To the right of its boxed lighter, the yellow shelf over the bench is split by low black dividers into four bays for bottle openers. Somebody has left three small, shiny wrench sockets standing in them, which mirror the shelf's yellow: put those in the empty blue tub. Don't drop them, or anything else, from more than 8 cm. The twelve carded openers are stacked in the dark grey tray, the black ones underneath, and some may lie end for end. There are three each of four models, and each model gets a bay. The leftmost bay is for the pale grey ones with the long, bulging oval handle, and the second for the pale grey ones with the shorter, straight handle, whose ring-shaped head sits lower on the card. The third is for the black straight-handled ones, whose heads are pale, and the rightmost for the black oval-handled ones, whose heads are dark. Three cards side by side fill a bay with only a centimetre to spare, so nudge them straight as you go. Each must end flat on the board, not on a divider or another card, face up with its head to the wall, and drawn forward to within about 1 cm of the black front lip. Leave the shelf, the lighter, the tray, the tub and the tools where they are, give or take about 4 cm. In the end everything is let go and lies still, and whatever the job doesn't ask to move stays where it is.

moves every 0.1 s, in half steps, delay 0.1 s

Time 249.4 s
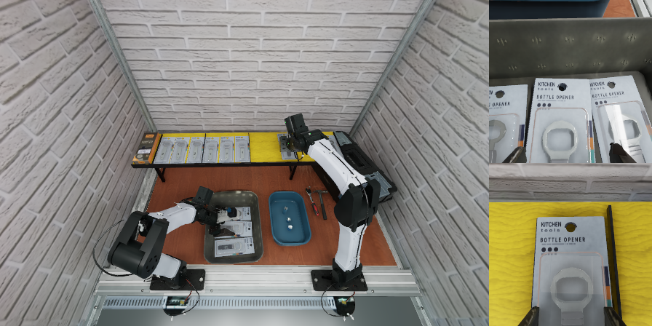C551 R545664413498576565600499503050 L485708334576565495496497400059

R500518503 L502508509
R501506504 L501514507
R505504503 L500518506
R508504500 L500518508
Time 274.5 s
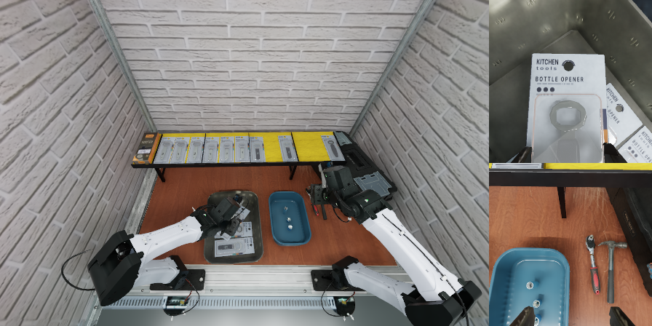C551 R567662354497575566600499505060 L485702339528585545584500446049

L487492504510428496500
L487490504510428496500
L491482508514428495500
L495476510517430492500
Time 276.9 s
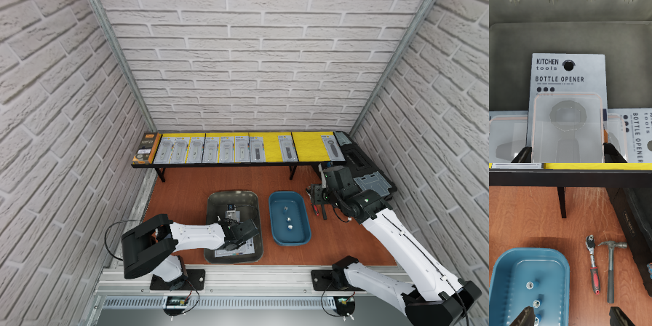C551 R567662354497575566600499505060 L483713336497582557600502503049

L501494504
L503494503
L503496503
L504496502
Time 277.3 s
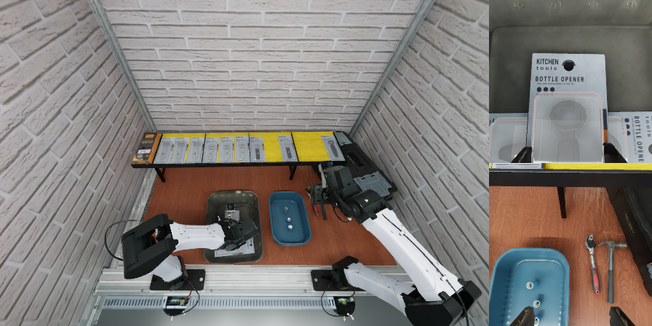C551 R567662354497575566600499505060 L482713336496582558600503503049

L504496502
L504496502
L504496502
L504496502
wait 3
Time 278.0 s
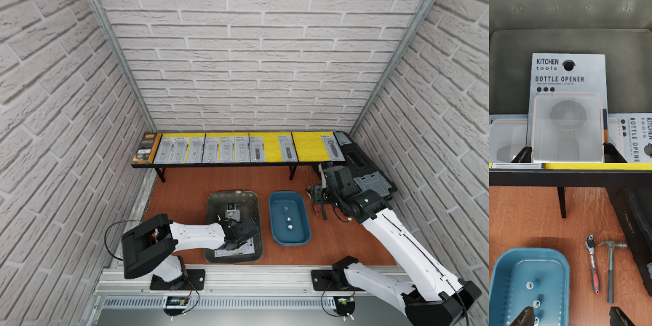C551 R567662354497575566600499505060 L483712337497581558600502503049

hold
L499500499500500500514
L499500499500500500510
L499500499500500500505
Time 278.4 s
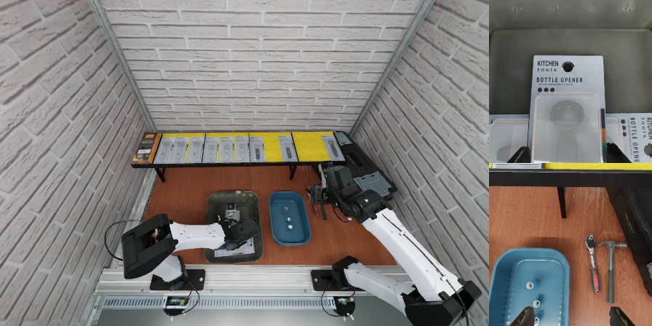C551 R567662354497575566600499505060 L483712337497581558600502503057

hold
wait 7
L501470501
L505442503
L510442505
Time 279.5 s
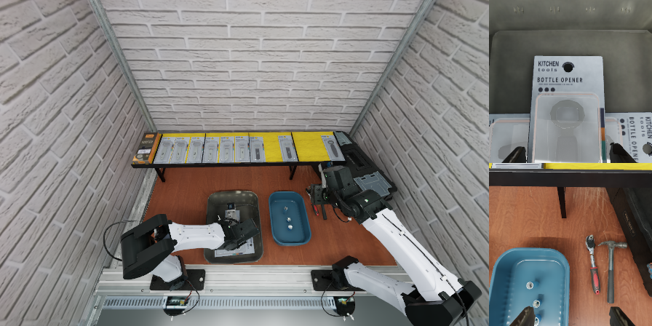C551 R567662354497575566600499505060 L483710336497581558600502503059

R483506496 L501434501
R466510493 L485436495497500505500
R454516490 L478424493495500507500
R466516493 L482436495
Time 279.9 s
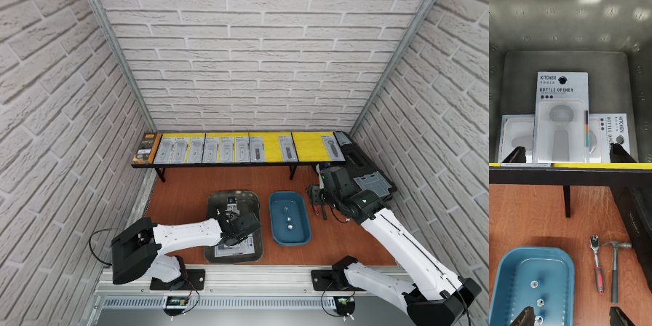C551 R562663353495576565600500508060 L485697337499581559600499503059

R458520492501508499500 L466456495495508507500
R445522490503508500500 L451476496495518510500
R427528488503508500500 L443476500495526510500
R455520495503510500500 L458490498494524508500
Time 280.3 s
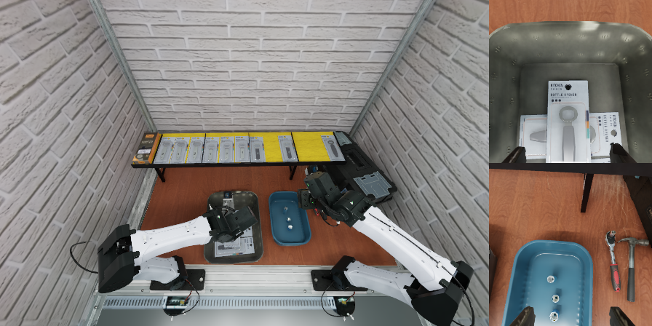C551 R551667350494576564599499511060 L479687338502579561600498500059

R456518496504514502500 L459504496492530510500
R449516494506514500500 L455514495491536511500
R428520489506510500500 L443512500491542508500
R448510496505510503500 L467506500494536503500
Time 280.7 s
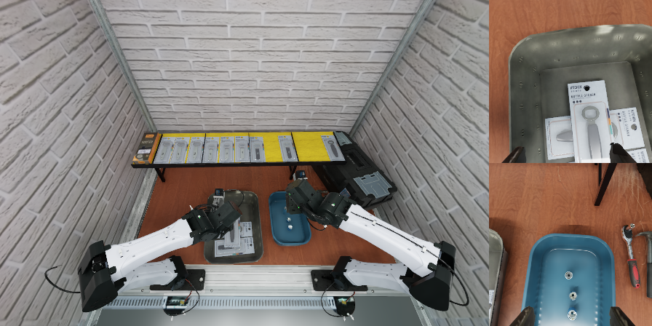C551 R542673347496578563599497510060 L469686338506580559599501490059

R449500500508512506500 L476506500494540503500
R441494500511512506500 L477510499494546503500
R420502494510508505500 L463506504496548501500
R441504497508508503500 L480502502499542499500
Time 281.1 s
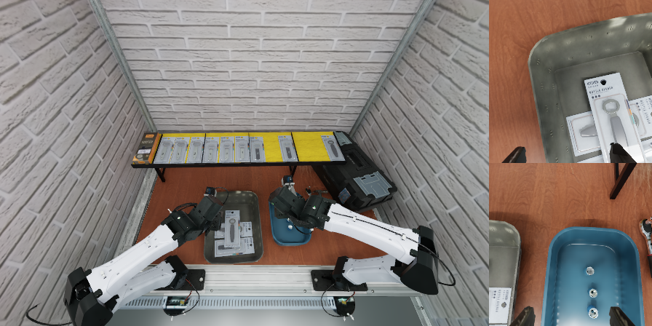C551 R531675345497577563600497509060 L460685339512581557598501478059

R448504499507510505500 L486500499497548500500
R442502498507510505500 L485504498494552500500
R423506492507508502500 L466504501494552500500
R444506494506506500500 L486502496497548497500
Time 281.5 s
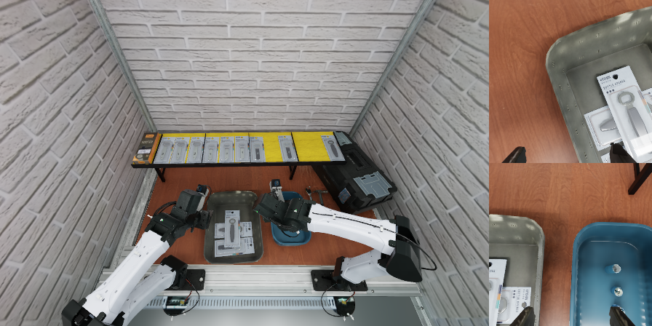C551 R520678344497577564600498507060 L451685341517583554594502467059

R446508494506508500500 L493494495500554494500
R445506493507508502500 L493488498502558493500
R426510489508506500500 L473482506503556492500
R448510490506506497500 L493480507506550492500
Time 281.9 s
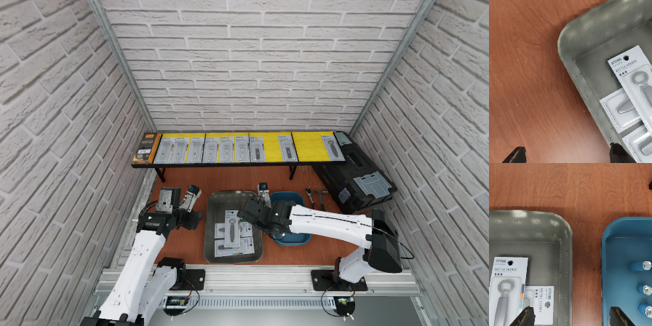C551 R511681342496577564600500506060 L445685340523584549589502455059

R449512492506506497500 L497482505508552490500
R448510493506508497500 L493480504509554489500
R430514488506506497500 L471474510509552489500
R452514489504504496500 L487474509512544489500
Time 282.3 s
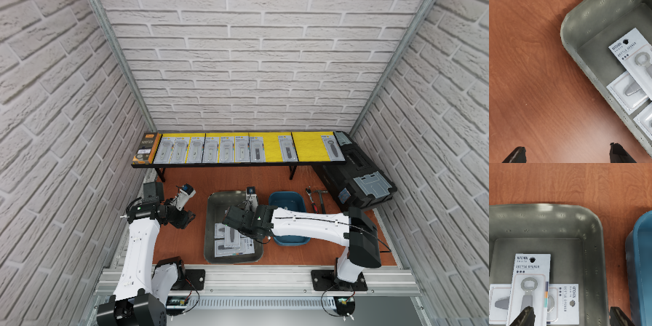C551 R498684340496576565600501505060 L437684341532585542580500440059

R457518488505504493500 L501482504511542488500
R455522489505506493500 L506482500512536489500
R434528487506504495500 L495478507511532488500
R457524488505504493500 L499482511511524488500
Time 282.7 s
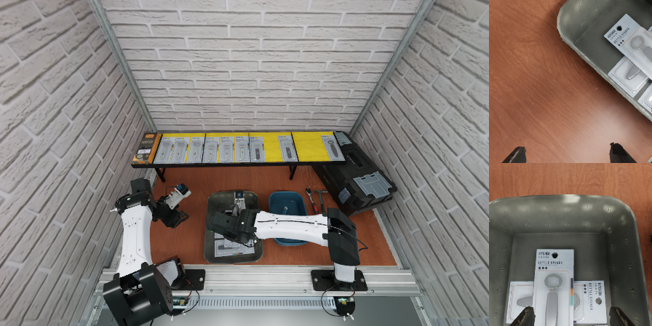C551 R487688338495576564600502505060 L433683341538585536570499429059

R482538492505504490500 L510484508511518488500
R499542499506504492500 L518484505511514488500
R499548501507504493500 L517484507509508486500
R497550500506502495500 L516484509509506486500
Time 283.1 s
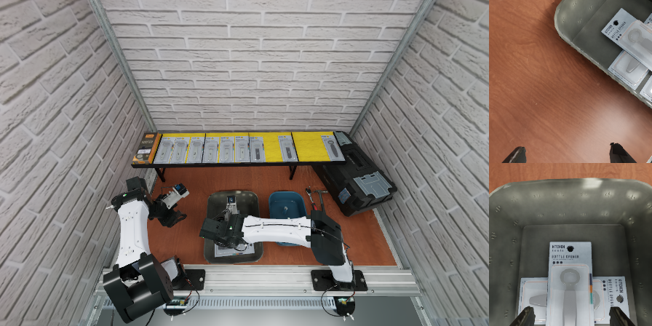C551 R483694337496576564600501504060 L432683341540585534566500424059

R500548497505502493500 L515484511509504486500
R503534497505502493500 L512486511508504488500
R504530499505502493500 L510490508505502490500
R509530498505500493500 L507494505502502493500
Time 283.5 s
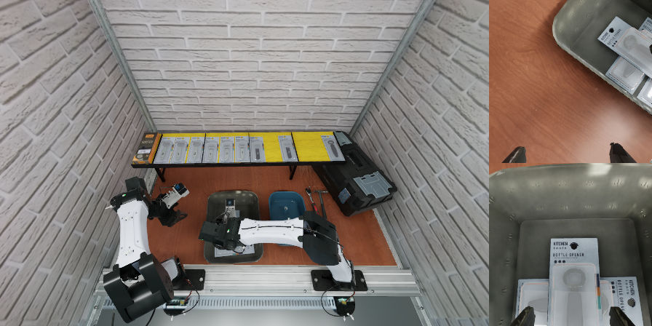C551 R482699337497576564600502503060 L434682342543583536564500423059

R511532498506500492500 L504498502
R511534498505500490500
R509532498505500490500
R510530499505500490500
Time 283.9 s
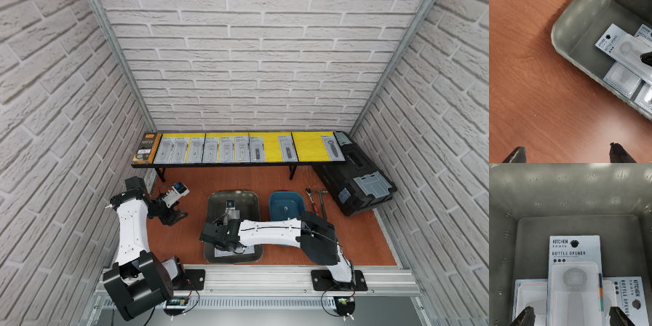C551 R482702337496576565600502503060 L434681342546581536564499423059

R511528498505500490500
R514522498505500490500
R511516498505500490500
R514514498505500490500
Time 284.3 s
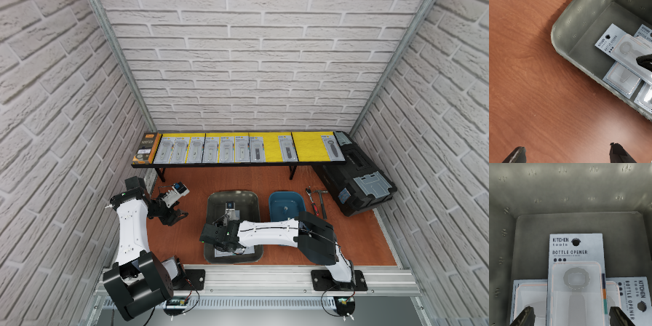C551 R482704337496576565600502503060 L434681342546581536564498423059

R514514498505500490500
R514514498505500490500
R511512498505500490500
R509508498502500493500
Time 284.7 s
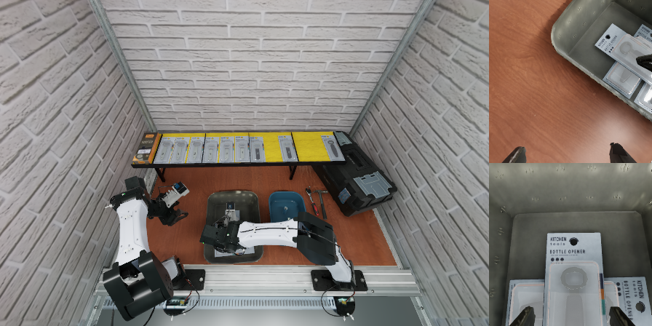C551 R482705337497576565600501503060 L434681342546581536564498423059

R507502499
R506498500
R504498502
hold
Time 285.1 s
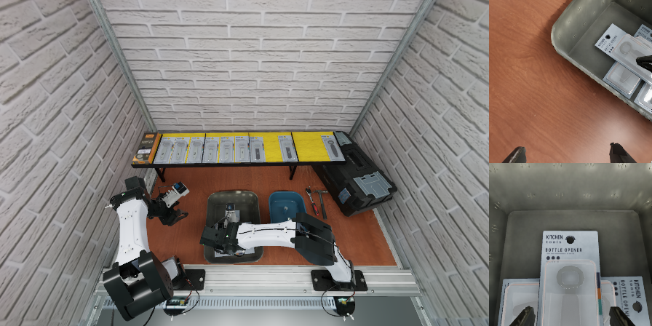C551 R483706337499575566600498504060 L434681342546581536564498423059

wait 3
R499506499
R499514496
R499520496
R497526497
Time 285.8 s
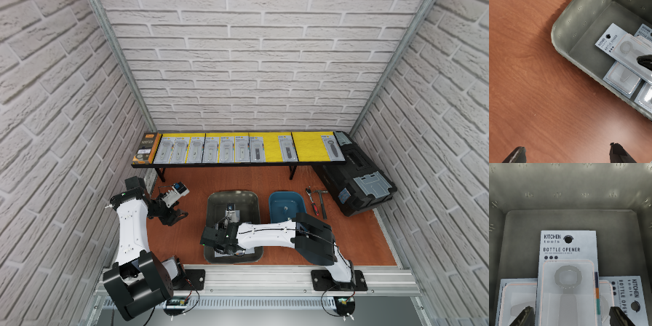C551 R484706336500575566600497503060 L434681342546581536564498423059

R495528497
R493528498
R493520498
R492520497
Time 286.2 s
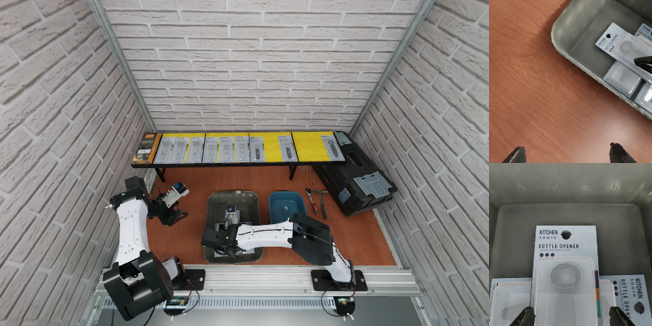C551 R484710336500575566600497503060 L434681342546581536564498423059

R490520498
R493520498
R495518497
R495512497
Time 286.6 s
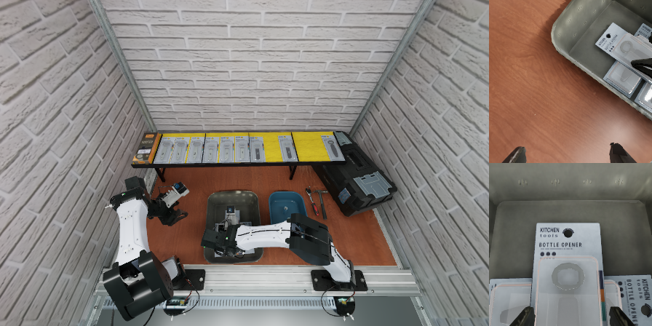C551 R484711336500575566600497503060 L434681342546581536564498423059

R495508497
R495508497
R495508497
R497508497
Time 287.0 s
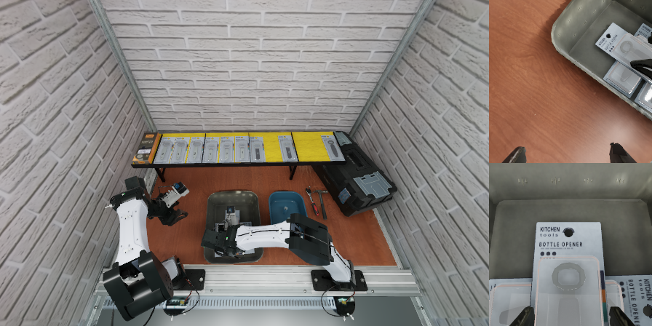C551 R483712336500575566600498503060 L434681342546581536564498423059

R497506497
hold
hold
hold
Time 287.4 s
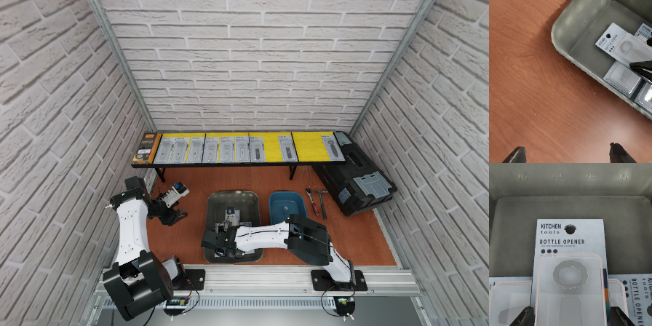C551 R483713336499575566600498503060 L434681342546581536564498423059

hold
R500498500500500500495
R500498500500500500495
R500498500500500500494
R500498500500500500494
R500498500500500500494
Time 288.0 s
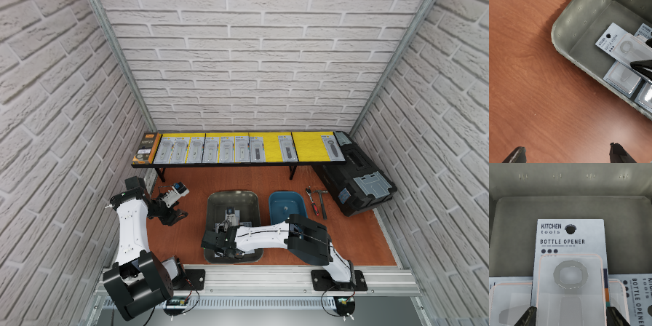C551 R483713336499575566600498503052 L434681342546581536564498423059

R500498500500500500494
R500498500500500500494
R500498500500500500494
R500498500500500500494
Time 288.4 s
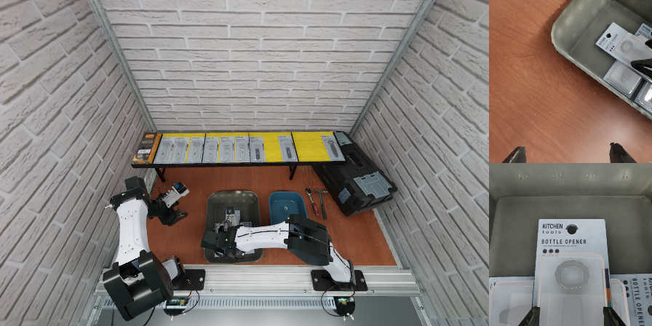C551 R483713336499575566600498503049 L434681342546581536564498423059

R500498500500500500495
R500498500500500500507
hold
hold
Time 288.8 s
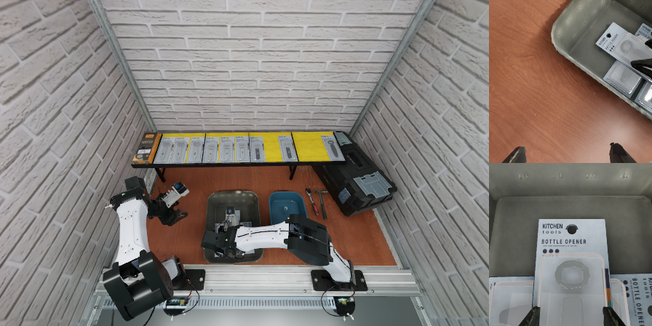C551 R483713336499575566600498503049 L434681342546581536564498423059

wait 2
R496470501
R491440502
R493412504
R498394504
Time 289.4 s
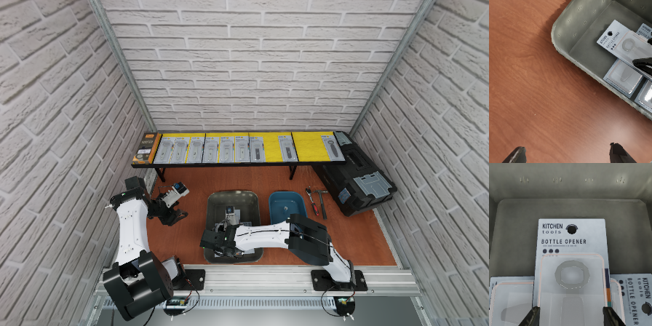C551 R482708336500575566600496503049 L434681342546581536564498423059

R510386502
R511404501
R526408508
R544414517
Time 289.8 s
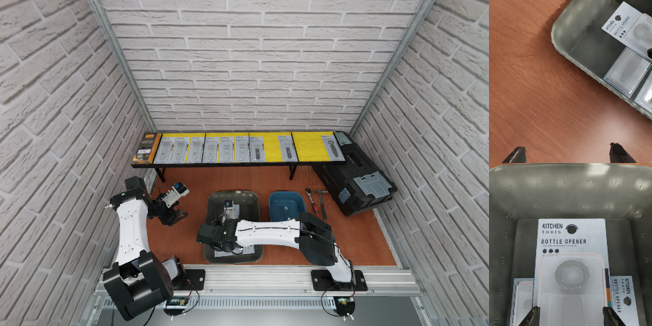C551 R483697336500575566600497503049 L434681342546581536564498423059

R558410523
R548428521
R555438526
R564446526
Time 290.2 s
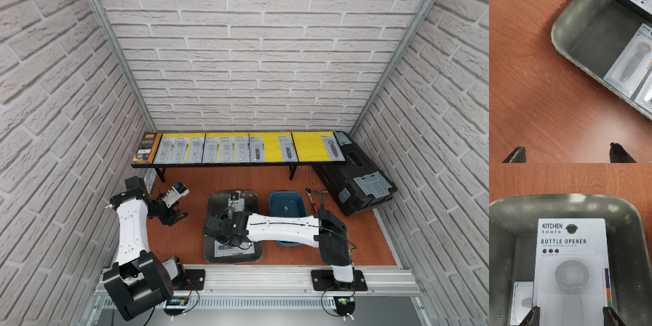C551 R489686339499575566600499503049 L434681342546581536564498423059

R575444530
R557446524
R554444524 L516502494500504500500
R558446523 L530504486501510501500
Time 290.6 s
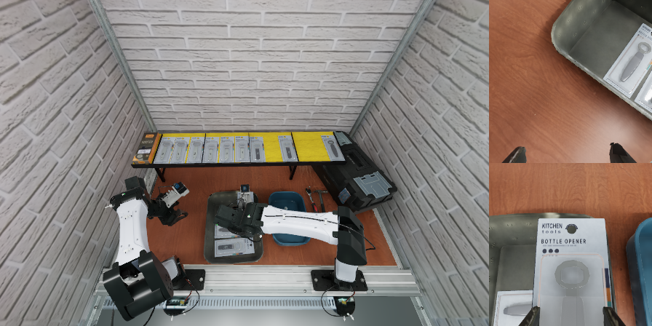C551 R498679343500574567600498502049 L434681342546581536564498423059

R569446526 L545506478501514501500
R555452523 L539508478500512500500
R554450521 L548514473497514500500
R558452520 L560518468496518498500
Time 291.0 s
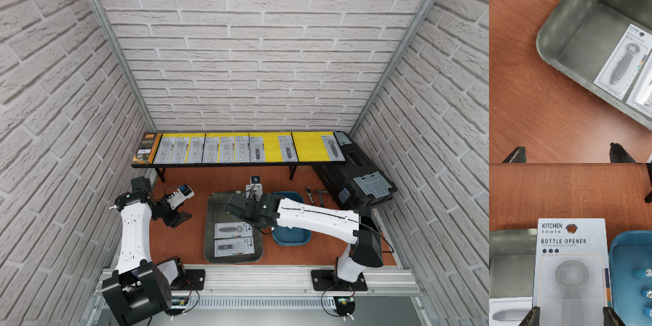C551 R507672346501574567600498501049 L439681340548581535558500419059

R570448524 L574520460497524500500
R556454520 L554514470497516500500
R556452520 L551514473499514501500
R557454519 L557516473499514501500
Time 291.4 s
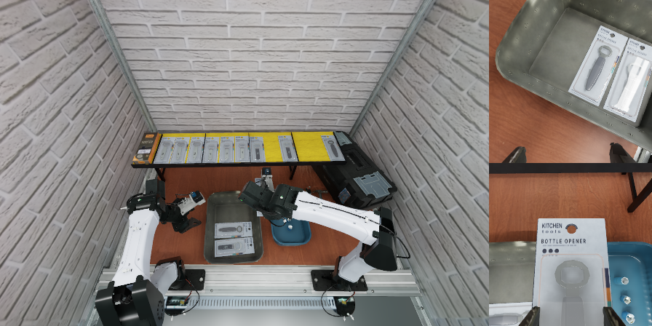C551 R517665351501575567600498501049 L450682334552581527547499412059

R565448522 L571518466499520501500
R554454518 L551514476500512500500
R553452517 L549514480500510500500
R551448518498494504500 L554516479500512500500
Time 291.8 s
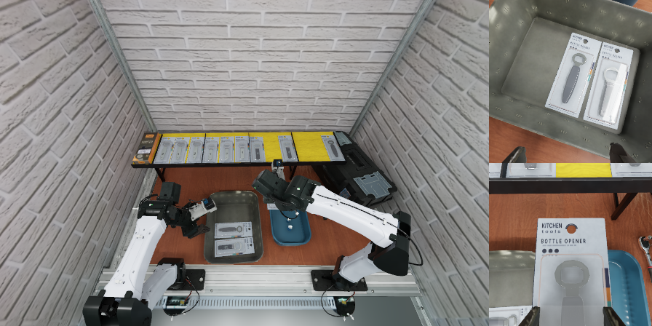C551 R526659354503575566600496501049 L460683329555581520536498407059

R560438524500494506500 L571518471501520501500
R547440522502496509500 L551514481503512500500
R545442527505494509500 L550514487503510500500
R548450532502492509500 L555514486503510500500
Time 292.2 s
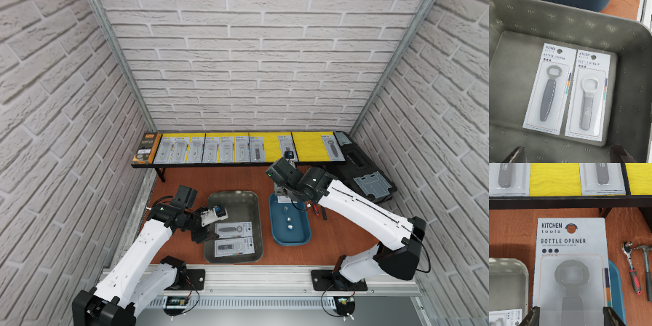C551 R536654358504576565600495500049 L470685324556582512525497403059

R557450543501492507500 L572514476504518499500
R544452533504492507500 L553514487504510499500
R533458537505490509500 L544528495504506499500
R533466546507488510500 L541542498504504499500
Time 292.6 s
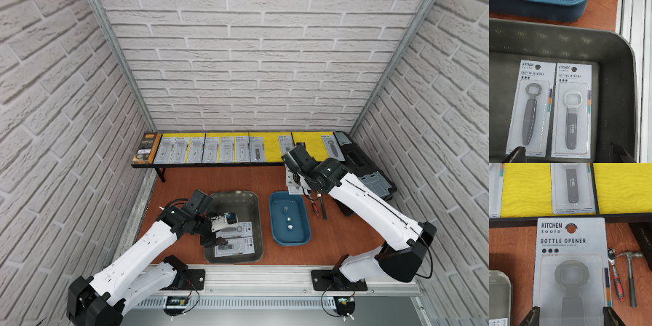C551 R545651364506577563600494498049 L479686319557582505513497401059

R545468562507490510500 L550554490504510499500
R531466555509492510500 L540540496506506497500
R518470559511488512500 L528542510509500495500
R515478570512486511500 L518554517509498495500
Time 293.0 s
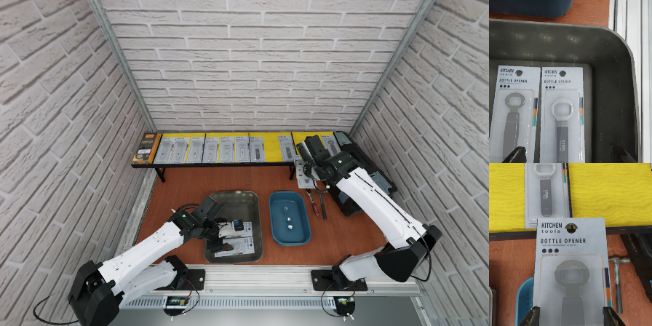C551 R554650370506579562600494498049 L484694316556583501508496400059

R525488585511488512500 L514572512507498496500
R519484572512490511500 L512554511507500496500
R513480572514488509500 L515536514510500493500
R516474577515488511500 L518524517512500492500
